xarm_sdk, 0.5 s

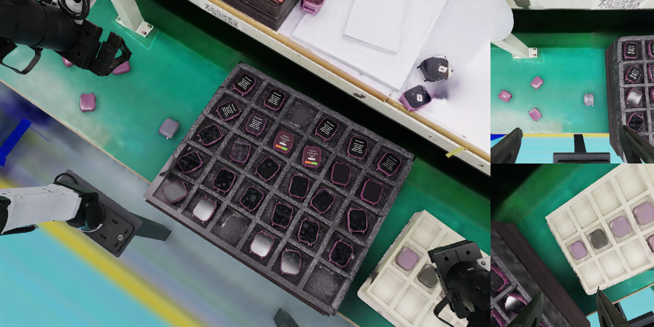R 301 -336 184, 31 -6 -95, -58 -80 -13, 50. L 273 345 307, 48 1 -88, 0 -100 -1, 92. Camera 118 -42 825, 21 14 -97, 56 -83 0
right.set_servo_cartesian([301.5, -336.2, 184.4, -172.1, -16.5, -38.0])
right.set_gripper_position(461)
left.set_servo_cartesian([272.8, 345.4, 307.1, -179.5, -28.8, -0.1])
left.set_gripper_position(850)

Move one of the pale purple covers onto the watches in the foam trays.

right.set_servo_cartesian([321.0, -335.3, 74.8, -174.0, -3.1, -82.5])
right.set_gripper_position(454)
